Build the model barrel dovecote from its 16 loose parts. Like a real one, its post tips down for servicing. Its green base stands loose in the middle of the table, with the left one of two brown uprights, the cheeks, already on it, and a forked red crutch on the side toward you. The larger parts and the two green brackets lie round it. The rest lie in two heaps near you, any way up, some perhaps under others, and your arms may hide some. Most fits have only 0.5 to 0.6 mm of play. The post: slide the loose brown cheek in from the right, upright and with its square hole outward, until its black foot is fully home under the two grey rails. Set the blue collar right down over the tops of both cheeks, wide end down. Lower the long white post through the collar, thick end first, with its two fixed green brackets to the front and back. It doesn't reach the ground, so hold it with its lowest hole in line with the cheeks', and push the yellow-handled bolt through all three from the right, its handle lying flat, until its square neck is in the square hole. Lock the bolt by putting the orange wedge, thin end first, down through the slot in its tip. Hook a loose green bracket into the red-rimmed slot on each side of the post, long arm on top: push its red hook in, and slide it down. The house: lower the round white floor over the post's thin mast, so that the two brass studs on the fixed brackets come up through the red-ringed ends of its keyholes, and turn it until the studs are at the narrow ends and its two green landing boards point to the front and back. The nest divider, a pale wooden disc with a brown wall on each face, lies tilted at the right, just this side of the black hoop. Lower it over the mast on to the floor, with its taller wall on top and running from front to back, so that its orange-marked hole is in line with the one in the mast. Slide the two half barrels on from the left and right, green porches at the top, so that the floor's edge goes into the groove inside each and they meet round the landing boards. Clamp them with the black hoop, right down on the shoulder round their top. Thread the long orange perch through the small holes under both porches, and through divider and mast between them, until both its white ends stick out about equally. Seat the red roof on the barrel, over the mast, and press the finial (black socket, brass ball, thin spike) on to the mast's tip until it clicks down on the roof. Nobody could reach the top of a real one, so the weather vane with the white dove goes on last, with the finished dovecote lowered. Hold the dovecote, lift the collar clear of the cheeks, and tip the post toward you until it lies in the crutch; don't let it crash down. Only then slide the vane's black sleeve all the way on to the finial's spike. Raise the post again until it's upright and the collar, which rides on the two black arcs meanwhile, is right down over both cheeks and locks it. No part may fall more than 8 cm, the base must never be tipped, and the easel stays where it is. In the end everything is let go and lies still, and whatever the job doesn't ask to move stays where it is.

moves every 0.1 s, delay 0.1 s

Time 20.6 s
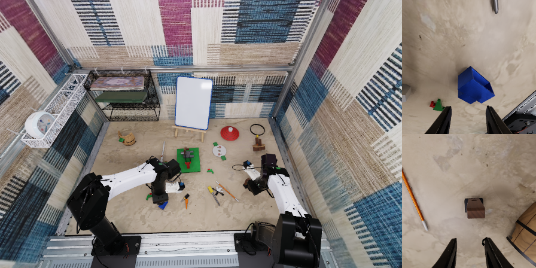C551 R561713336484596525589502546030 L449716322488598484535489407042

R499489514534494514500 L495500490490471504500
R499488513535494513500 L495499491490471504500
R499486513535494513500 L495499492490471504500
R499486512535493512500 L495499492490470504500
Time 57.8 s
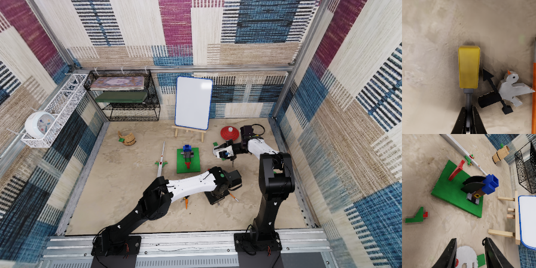C551 R518701379415550515477438575030 L517726325500600503588499547006

L499503501500500501495
L498503500500500501495
L498496500
L498489501
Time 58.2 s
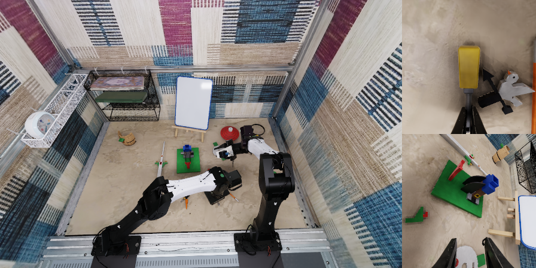C551 R518701379415550515477438575030 L517726325500600503588499547006

L499482501
L500475501
L499478498
L497485495
L494491494499501503495
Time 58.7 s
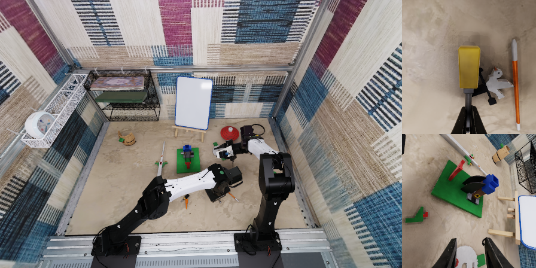C551 R518701379415550515477438575030 L518722327502600504588496548006

L496492495
L497491495
L497491495
L498492496
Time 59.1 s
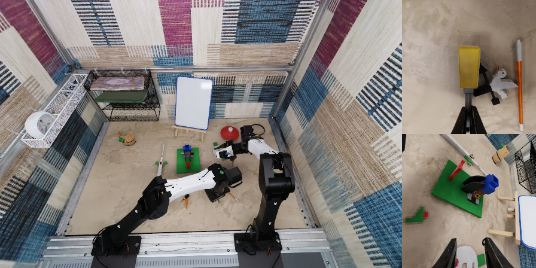C551 R518701379415550515477438575030 L517722327501600504588498548006

L499494497
L500496499
L501497499
L502498499
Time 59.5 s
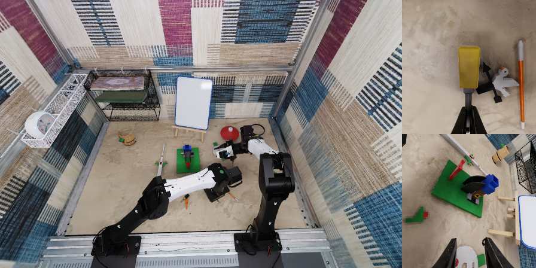C551 R518701379415550515477438575030 L516720326499600503588499548006

L502499499
hold
hold
hold
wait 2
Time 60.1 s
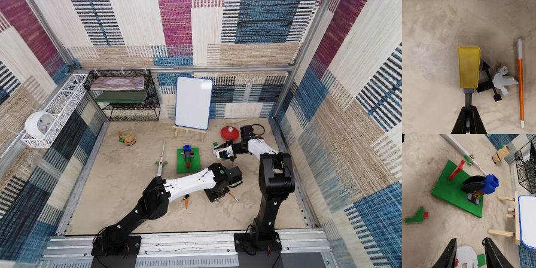C551 R518701379415550515477438575030 L517720326499600503588499547006

hold
R501500494492502501512 L497498502504506504495
R502499488484505502512 L494496503508513508495
R503497483477507502506 L492495503510518511495
R504496480473509503500 L488500502511520515495
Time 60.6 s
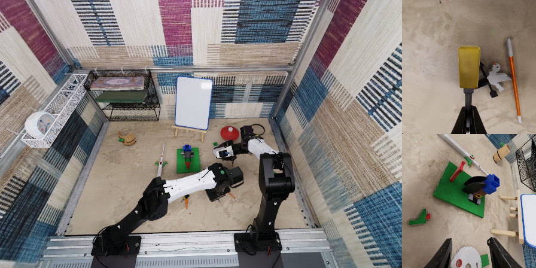C551 R518701377415551513479443580042 L517717327498600509591498542006

R505493479471510503500 L485504503511521517495
R505491477470510503500 L483506505512521519495
R504488477470510503500 L483504506512522518495
R504485477471510503500 L484502507513522518495
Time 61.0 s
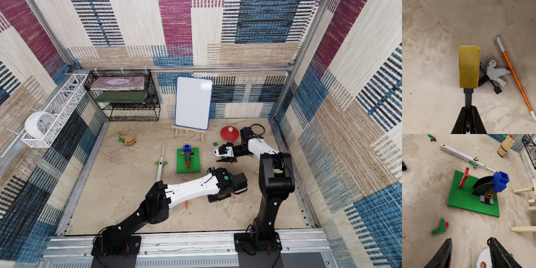C551 R519702372415552506486467593042 L515716327490597521597505523006

R504484477471511503500 L485501508513522518495
R504483476471511503500 L483500507513522518495
R503482477471511503500 L484499508514522518495
R503480477472511504500 L485496508514522517495
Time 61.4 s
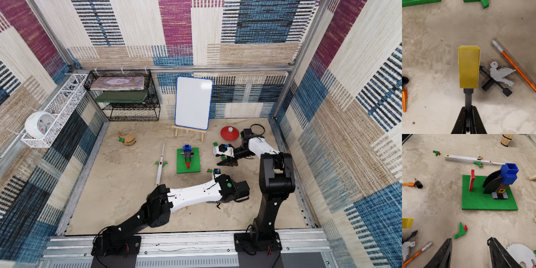C551 R519701367415553499496494600042 L512717327481591536598519504006

R502481478473511504500 L491487510515522513495
R502481478473512504500 L494481511515522511495
R502483478473512505500 L495479512516522510495
R502485477472512505500 L496481512516523510495
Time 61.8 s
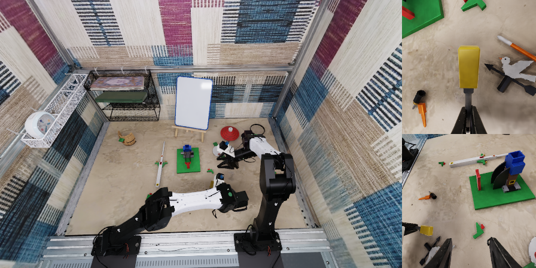C551 R520700362415552494506520598042 L508717327475583550592536485006

R502488476471512505500 L496483511516523510495
R501490475471511505500 L497484511516523510495
R500491475471511505500 L499483511516522510495
R501491475471512505500 L500482511516522510495
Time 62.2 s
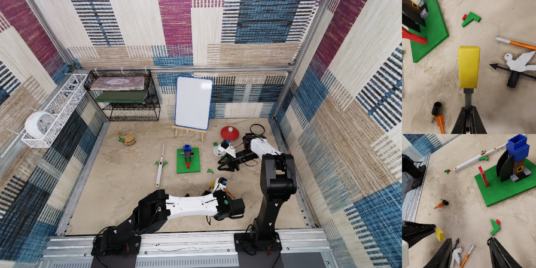C551 R520699358413549490515544589042 L505715328478573565581550470006

R501492476471512505500 L500482511516522509495
R501492477471512505500 L500482510516522509495
R500492478472512505500 L501481510517522509495
R500493478472512505500 L504480510517522508495
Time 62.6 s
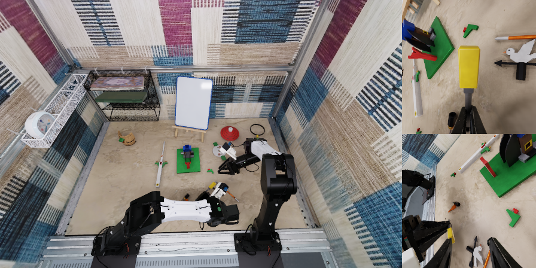C551 R521700353412545487522566572042 L502714330485563576566564460006

R500494478472513505500 L505480510517523508495
R501493480472513505500 L507479510518523508495
R500492481472513505500 L509477509518523507495
R500491482472512505500 L511475509518523506495
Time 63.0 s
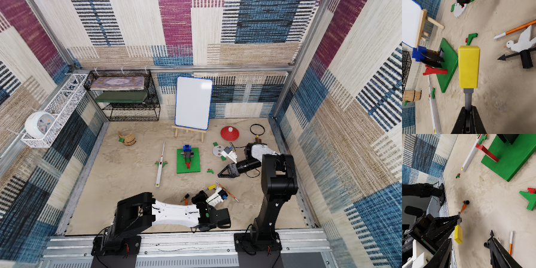C551 R521702347409540485528582549042 L500712331497552585545577455006

R500491481472512505500 L506478507517521506495
R500491481471512504500 L500480507516518506495
R500492482471512504500 L502482506512512502495
R500491482471511504500 L506482506508506498495
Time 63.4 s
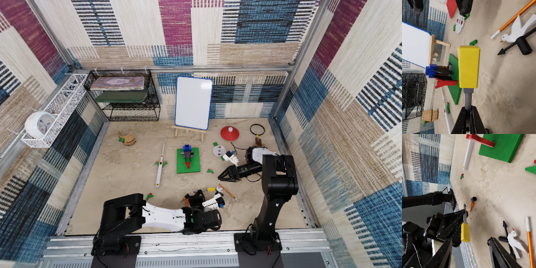C551 R521703343407534484530592524042 L497711331510542590524587457006

R500491483471511504500 L509481506506502494495
R500491483471511504500 L506484505504500494495
R500492487478509504500 L503486504504499494495
R500492488479509504500 L502487504503499494495
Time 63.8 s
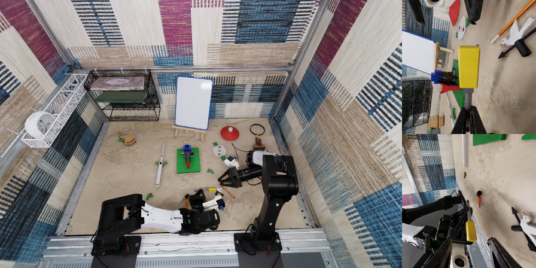C551 R521703339406529484530595498042 L499709332514539591520589459006

R500492489480508503500 L502489503502499494495
R501492488480508503500 L500493502501499496495
R501492488480508503500
R501493488479508503500 L498502500
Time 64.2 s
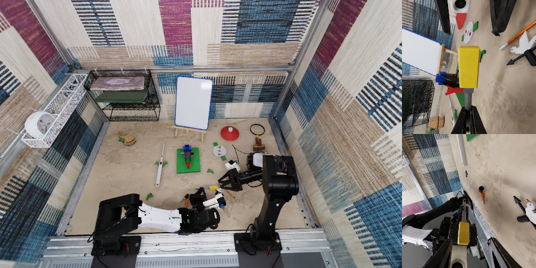C551 R521704336405526485529594481042 L500706332516536592524589461006

R500493488480508503500 L498503500
R500492491485506503500 L499502500
R500492493490505503500 L499502500
R501492496494504503500
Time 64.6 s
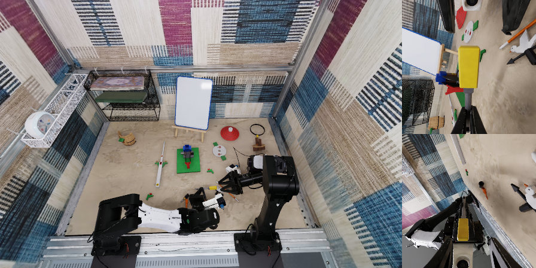C551 R521704334404524486527590466042 L500706332515536592524589461006

R501492496495504503500
R501492496495503503500
R500493495495503503500
R500494496497502502500
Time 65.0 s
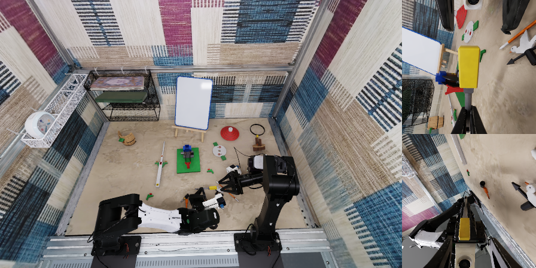C551 R521703334403522487526589463042 L500706332515536592525589461006

R500496497
R500496499
R500497500
hold
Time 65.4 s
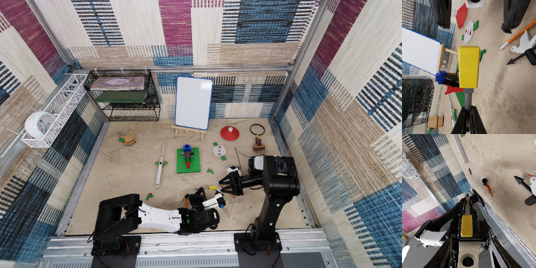C551 R521702333403520488524589460042 L500706332515536592525589461006

hold
hold
hold
R496501499
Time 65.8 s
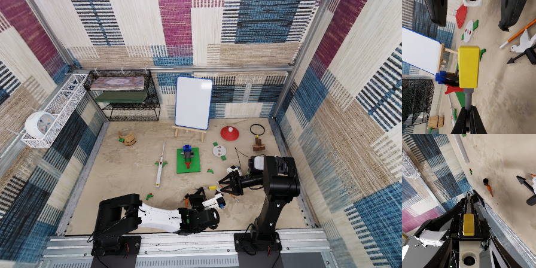C551 R521702333403520488523589461042 L500706332515536592525589461006

R492501498
R489501499500499499500
R487502500
R487503502
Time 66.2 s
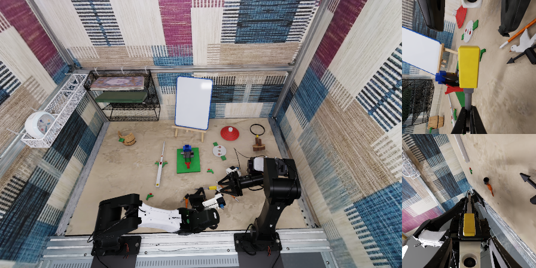C551 R519701332403521488524589461042 L500706332515536592525589461006

R488504502
R489504504
R489504504
R489504505
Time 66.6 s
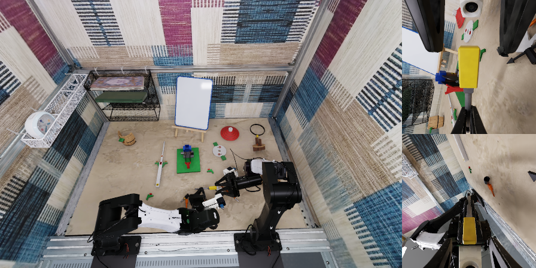C551 R516702331403521487525589461042 L500706332515536592525589461006

R489504505
R491503506
R491503506
R490502506
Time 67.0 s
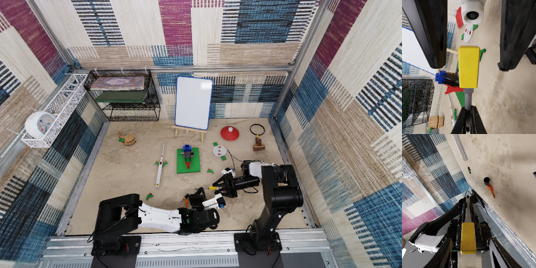C551 R514703330403522487525588460042 L500706332515536592525589461006

R492502505
R494500506
R496500507
R497500505
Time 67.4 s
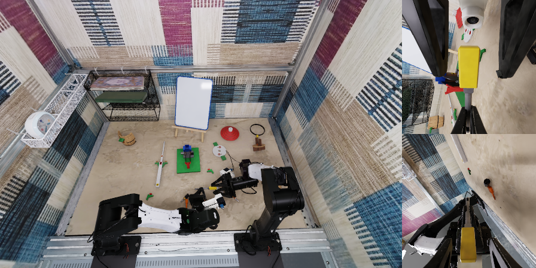C551 R512703331403522487525588460042 L500706332515536592525589461006

R497500504
R497500503502500501460
R497500502502500501460
R498500502501500501482
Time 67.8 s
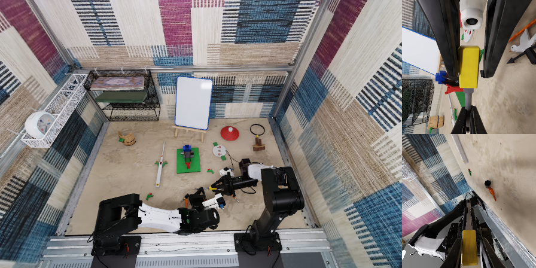C551 R512703331403522488525588460017 L500706332515536592524589461006

R499500501501500500486
R499499501501499500486
R499499501501499500486
R500499500
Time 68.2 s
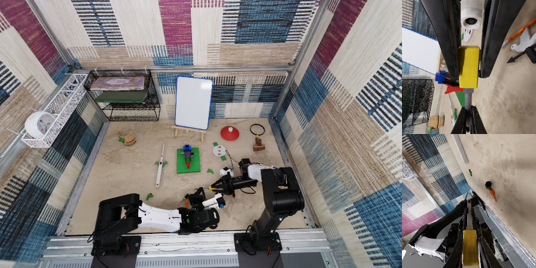C551 R512703332403521488524589460015 L499706333515537592524589461006

R500499500
R500500500
R500500500
hold
hold
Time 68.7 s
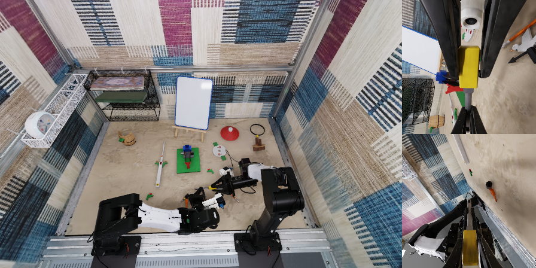C551 R512703332403522488525589461015 L499706333515536592525589461006

hold
hold
hold
hold
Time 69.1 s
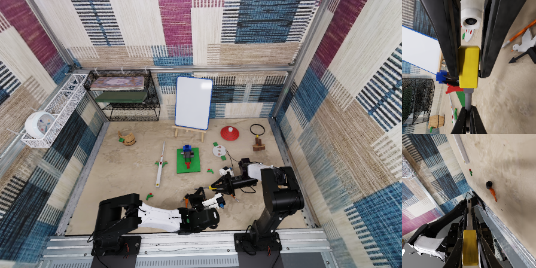C551 R511703332403521488525589462015 L499706333515536592525589462006

L501501500500501500514
L501501500500501500510
L501501500500501500507
hold
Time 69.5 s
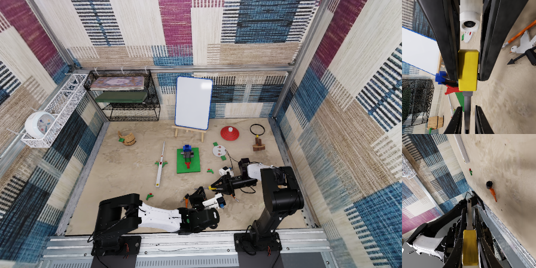C551 R511703332403521487525589463015 L500706333516536592525588461016

hold
L498501500
L497500499
L498499497
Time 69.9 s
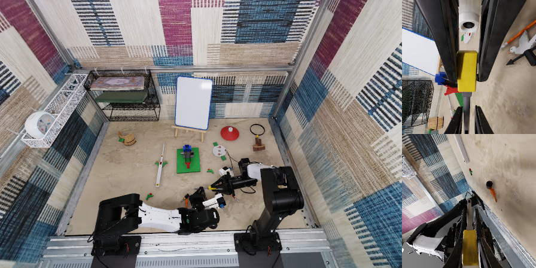C551 R511703332403521487525589463015 L500706332516536592525589461016

L497497494
L497495492
L491491481499497499500
L486486473498494498500
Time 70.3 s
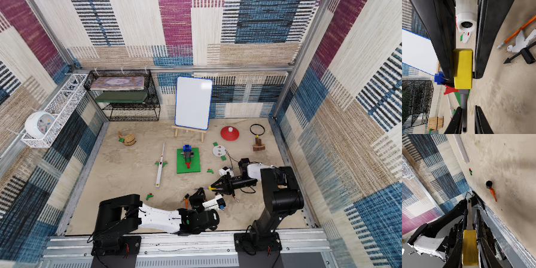C551 R511703332403522487525589462015 L500707331516537592524589460016

L475487475493489495518
L465486486489484491518
L455488497487479489510
L451493500485478488500
